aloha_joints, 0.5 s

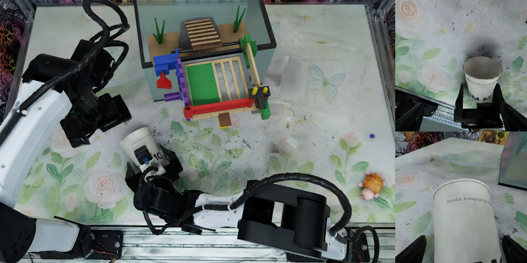R joints 77 122 59 30 42 23, 217 152 45, 79 47 -39, 51 -86 1, 92. L joints -15 89 80 -82 2 -46, 251 232 158, -3 -2 -100, 51 -86 1, 93. Camera -1 3 844, 34 2 -94, 1 -100 -2
[-0.268, 1.549, 1.394, -1.435, 0.032, -0.800, 0.99, 1.347, 2.124, 1.029, 0.526, 0.734, 0.395, 0.97]

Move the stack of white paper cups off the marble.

[-0.268, 1.549, 1.394, -1.435, 0.032, -0.800, 1.00, 1.391, 2.000, 0.958, 0.463, 0.780, 0.428, 0.98]
